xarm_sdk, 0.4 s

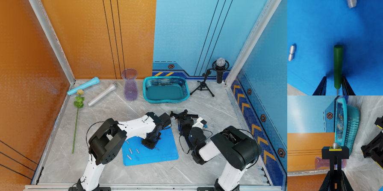R 369 -155 110, 97 22 -10, -9 -4 -99, 16. L 239 12 20, -3 2 -100, 86 -51 -4, 26. Camera -132 55 900, 64 0 -77, 0 -100 1
right.set_servo_cartesian([369.5, -155.4, 109.9, -95.7, -1.4, -77.4])
right.set_gripper_position(145)
left.set_servo_cartesian([239.0, 11.8, 20.0, -177.9, -0.1, 59.1])
left.set_gripper_position(240)

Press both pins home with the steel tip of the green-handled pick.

right.set_servo_cartesian([369.5, -155.5, 109.9, -95.7, -1.4, -77.2])
right.set_gripper_position(0)
left.set_servo_cartesian([242.5, 8.2, 44.8, -179.0, 0.3, 39.5])
left.set_gripper_position(245)
